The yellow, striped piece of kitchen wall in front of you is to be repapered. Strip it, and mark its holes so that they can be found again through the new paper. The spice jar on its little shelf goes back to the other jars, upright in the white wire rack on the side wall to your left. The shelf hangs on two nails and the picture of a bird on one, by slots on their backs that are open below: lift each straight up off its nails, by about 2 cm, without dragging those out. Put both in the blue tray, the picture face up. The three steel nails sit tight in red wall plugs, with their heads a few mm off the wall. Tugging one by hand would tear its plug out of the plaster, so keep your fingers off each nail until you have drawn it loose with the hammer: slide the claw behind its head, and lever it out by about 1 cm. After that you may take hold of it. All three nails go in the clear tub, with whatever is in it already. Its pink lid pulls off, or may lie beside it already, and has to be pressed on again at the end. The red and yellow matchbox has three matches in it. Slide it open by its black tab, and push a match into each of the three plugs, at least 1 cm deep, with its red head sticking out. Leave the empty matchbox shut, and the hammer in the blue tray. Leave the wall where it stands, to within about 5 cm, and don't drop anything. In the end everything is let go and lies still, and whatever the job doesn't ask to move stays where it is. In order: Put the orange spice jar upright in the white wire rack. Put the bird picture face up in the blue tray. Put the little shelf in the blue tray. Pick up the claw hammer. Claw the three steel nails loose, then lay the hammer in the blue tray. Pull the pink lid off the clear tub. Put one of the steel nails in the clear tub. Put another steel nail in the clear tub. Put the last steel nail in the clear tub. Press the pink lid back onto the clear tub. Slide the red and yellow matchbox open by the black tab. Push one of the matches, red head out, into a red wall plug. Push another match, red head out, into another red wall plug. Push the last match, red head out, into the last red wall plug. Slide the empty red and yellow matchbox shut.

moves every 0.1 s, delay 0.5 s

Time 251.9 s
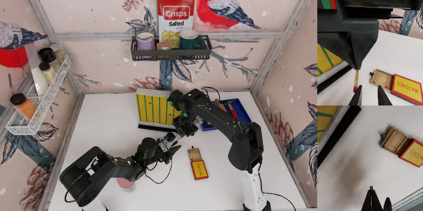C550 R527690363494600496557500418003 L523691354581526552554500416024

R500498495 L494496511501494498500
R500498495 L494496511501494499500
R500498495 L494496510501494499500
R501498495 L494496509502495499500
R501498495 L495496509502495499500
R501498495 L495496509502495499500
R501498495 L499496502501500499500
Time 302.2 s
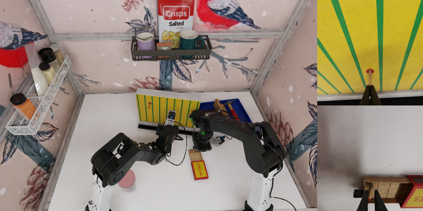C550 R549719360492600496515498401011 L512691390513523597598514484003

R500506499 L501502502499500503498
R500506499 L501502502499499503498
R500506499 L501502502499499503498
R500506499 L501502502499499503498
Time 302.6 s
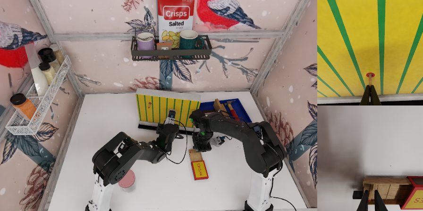C550 R549719359492600496515497401011 L513691392512523597598514484003

R500506499 L501502502
R500506499 L501502502
R500505499 L500502502
R500502500 L500502501
L500502500
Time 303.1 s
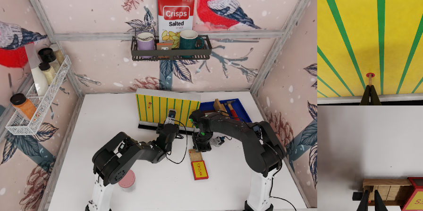C550 R549720359492600496515497401011 L513691392512523597598514484003

L500502500
L500502499
hold
L500502499
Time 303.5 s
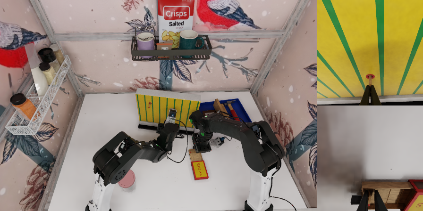C550 R549721359492600495515497401011 L513691393511523597598516485003

L500502499
L500502499
L500502499
L500502499
L500502499
hold
L500502499
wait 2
R500500500501500500489 L500502499500500500540
R500500500501500500489 L500502499500500500540
L501500499500501500533
L502496499501502499509
L503494499502502498505
L503493499502502498500
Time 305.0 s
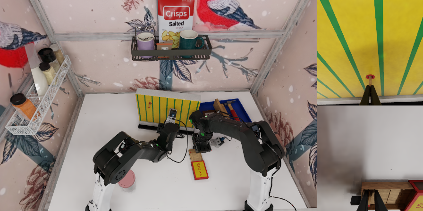C550 R549721359492600495515497401007 L513691393510523597598517485010

L503493499502502498500
L503494499502502498500
L500493485502503497500
L497493470501503497500
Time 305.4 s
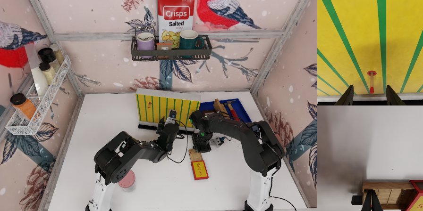C550 R549721359492600496515497401003 L512693393509525596597519487049

R500486500 L496490454501511495500
R500473500 L502476446502519491500
R498460496501497499498 L510464446503531485474
R494449495502493499498 L518462447502539482474
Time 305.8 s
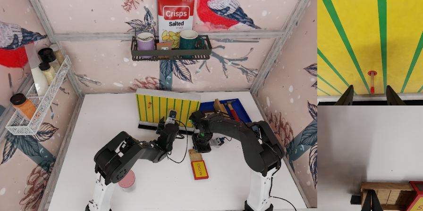C550 R549722359492600496515497401003 L511694393508525596597519487049

R486445481503482497498 L523467444500546482486
R479445467503472495498 L524471442499550483500
R472447464502466494498 L524473443499549484500
R470447471502465495498 L525473443500547485500
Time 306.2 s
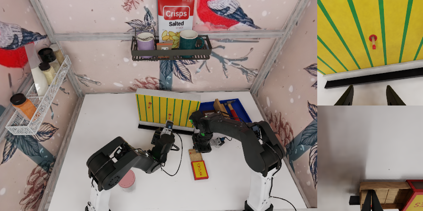C550 R549720359493600495515496401003 L506699378514532594595522478044

R469456501500474498498 L524474456502536488500
R470467523498483500498 L520476469503525490500
R475483533495491500498 L515477481505516492500
R482498528492495499498 L509479487505510493500
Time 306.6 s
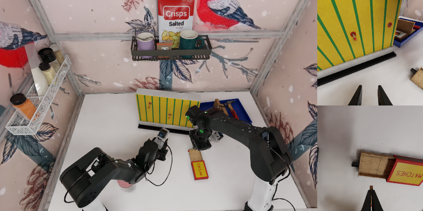C550 R543705354494600498533500405003 L507696363550533580583509445024

R494503510491497498498 L507479490505507493500
R499501499493498499498 L505480492505506494500
R502500492494498499498 L505480492505506494500
R500500494496499500498 L505480492505506494500
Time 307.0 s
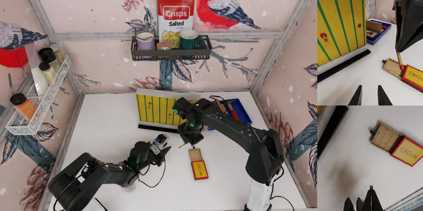C550 R529689356492600503555507417003 L511695354572532562565500424024

R499500497497499500498 L504480493505505494500
R498500498 L504480493505505494500
R498500499 L504480493505505494500
R498499499 L504480493505505494500
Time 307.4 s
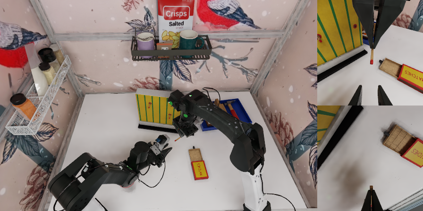C550 R527689362493600498557502418003 L512694353574532559563500422024

R498499500 L504480493505505494500
R497500499 L504480493505505494500
R497500499 L504481495505504494500
R497501499 L503486497504503496500
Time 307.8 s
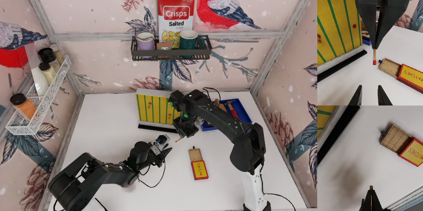C550 R527689361494600496558501418003 L512694353574532559562500422024

R498501500 L502493498502502498500
R498501500 L500498499
R498501500
R497501499
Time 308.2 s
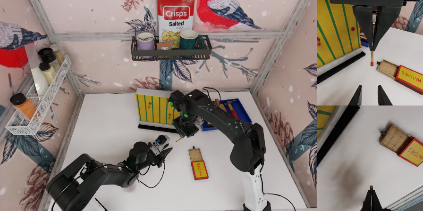C550 R527689361494600496558501418003 L513692352576528558561500420024

R497501499
R498501499
R498502500
R498502500
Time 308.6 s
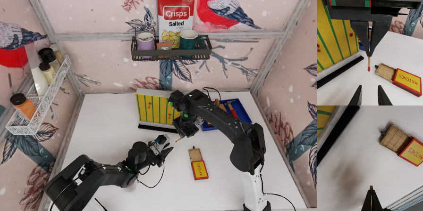C550 R527689361494600496558501418003 L514690351578526557559500419024

R498502500
R498502500
R498502500
R498502500
R499502499
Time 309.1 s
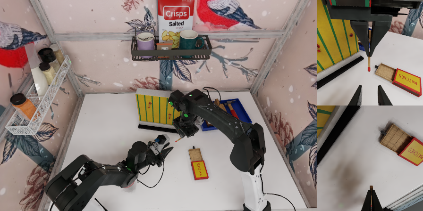C550 R527689361493600496558501418003 L513689351578525557559500419024

R499502499 L505499504500500500506
R499502499 L511498508500500500506
R499502499 L516497512
R499502500 L520497516
L520500516
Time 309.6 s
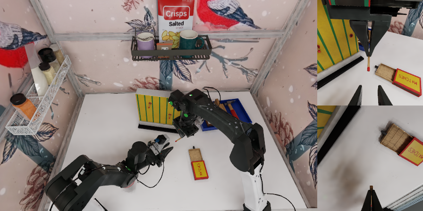C550 R527688361493600496558501418003 L513689351578525557559500419024

L519502515
L514504511497499502500
L509507507497499502500
L505509503497499502500
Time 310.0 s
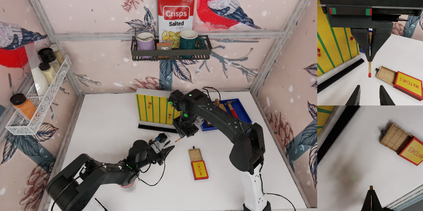C550 R527689361493600495558500419003 L515688353579523557559501419029

L504510502497499502500
L504510502497499502500
L504509502497499502500
L504509502497499502500
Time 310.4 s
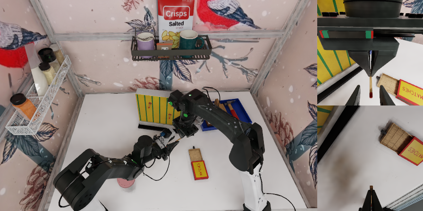C550 R526689361493600495558500419003 L520685357579522557558501419029

L504509502497499502500
L504509502497499502500
L504509502497499502500
L504508502497499502500
L503504502
L501501502
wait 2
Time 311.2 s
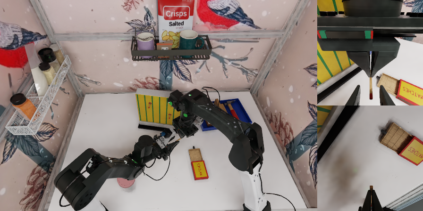C550 R526689361493600495558500419003 L520686357579523557558501419029

hold
hold
L500500501500500499470
L500500500500500499470
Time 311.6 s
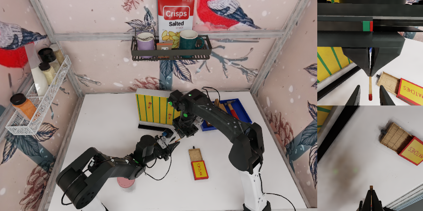C550 R526689361493600495558500419003 L521688358579525557558501419030

L500500500500500500489
hold
hold
hold
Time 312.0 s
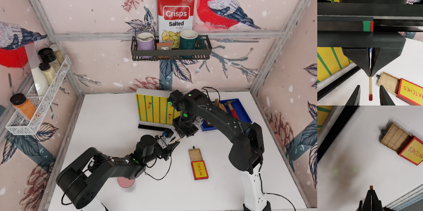C550 R526689361493600495558500419003 L521688358578525557558501419020

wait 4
R500500499500500500522
R500500500500500500522
R500500500500500500516
hold
hold
hold
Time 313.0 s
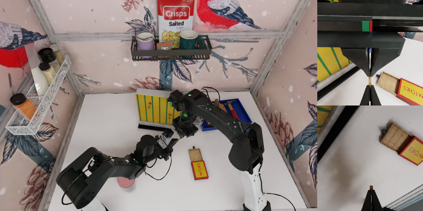C550 R526689361493600495558500419005 L521688358579525557558501419003

R508487502502500498500
R516475504503500496500
R530479486503500496500
R543491466502500495500
R553501448501498496500
R549496451506496501500
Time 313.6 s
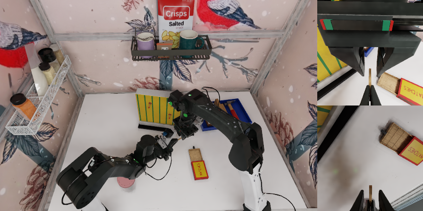C550 R526689361493600494558499419023 L521688358578525557559501419003

R541497470511486508500
R537502486511477511500
R530507502511467514487 L510501509499488497498
R524509509510459517487 L519502517497476494498
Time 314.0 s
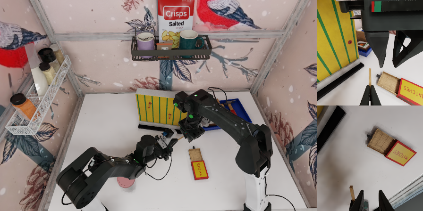C550 R536687354498600491558493419023 L521688358578525557559501419003

R520508511510454518493 L527504525496465492498
R519506511511451519500 L525505531496457491498
R518505509511449520500 L518503539496451490498
R518505507511448520500 L513504542496448489498
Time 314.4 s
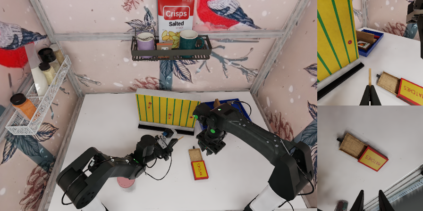C550 R552687341495600493567498426021 L521688358578525558559501420003

R518505506511447520500 L504508542495454492498
R518508504511447520500 L498514540494461495498
R519513502509447520500 L491518536495472499498
R520515501508447520500 L490519534495481502498
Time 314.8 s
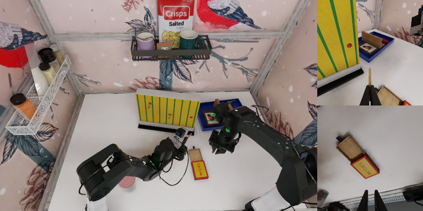C550 R562691344483598493589512456011 L534689363562523575578495437003

R515524501507452518500 L488520522496488504498
R511531501508458516500 L489518513496493504498
R504537499507471512500 L491516504497496504498
R498540499506482509500 L495515501497498503498
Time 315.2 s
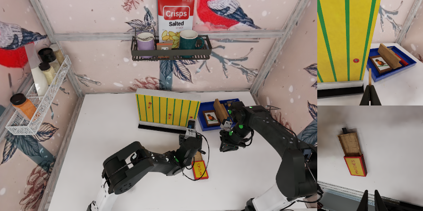C550 R572694347470595489595530500011 L543686375531519593594483472003

R495529500505490507500 L496513501498498503498
R495515504505495505500 L496513501498498503498
R495505505505498505500 L496513501498498503498
R495501503503499504500 L496513501498498503498
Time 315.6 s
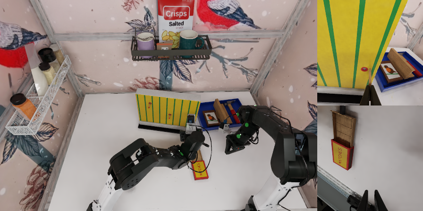C550 R579703347464591477582542538011 L541688382520520596597482483003

R495501500502500504500 L496513501498498503498
R495500499501500504500 L497513501498498503498
R495500499501500504500 L497513501498499503498
R495500498501501503500 L497513501498499503498
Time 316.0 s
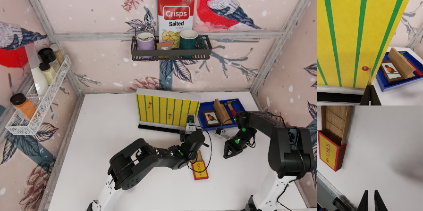C550 R579711347464590475575544549011 L541688382520521596597483484003

R495500498501501503500 L497513501498499503498
R495500498500501503500 L497513501498499503498
R495500498500501503500 L497513501498499503498
R495500498500501503500 L497512500498499503498
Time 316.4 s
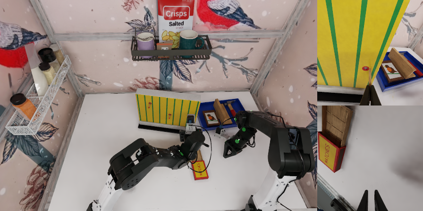C550 R579712348464590476575544550011 L541688382519521596597483484003

R495500498500501503500 L497508500
R495500498500501503500 L498504500
R495500498500501503500 L498502501
R496500498500501503500 L498501501
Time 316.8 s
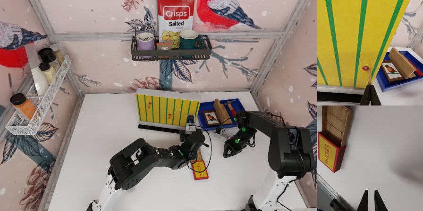C550 R579712348464590476574544551011 L541689382519521596597483484003

R497500498 L498501501
R498499499 L498501501
L498501501
L498501501
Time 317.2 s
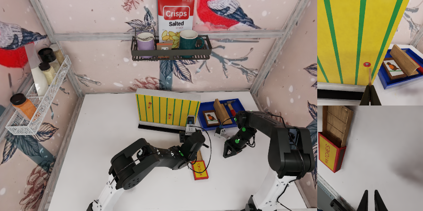C550 R579712348463590476574544550011 L541691382519523596598485485003

L498501501
hold
hold
hold
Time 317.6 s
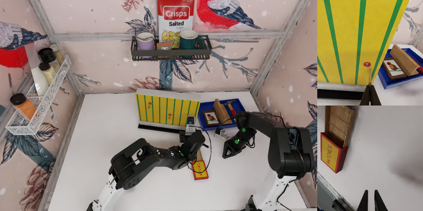C550 R578712347461589476574546550011 L541691382519523595598485485003

hold
hold
L504499499500502499498
L507497499500504497498
L504497501500503497498
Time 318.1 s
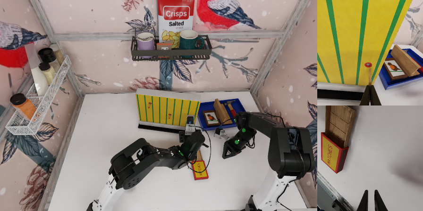C550 R578712347461589476574546550011 L540691382518523596598485485003

L502497504500502498498
L499497506
L498497506501501498498
L499497506501501498498
L498497506501500498498
L497497507
L497497506
L497497506
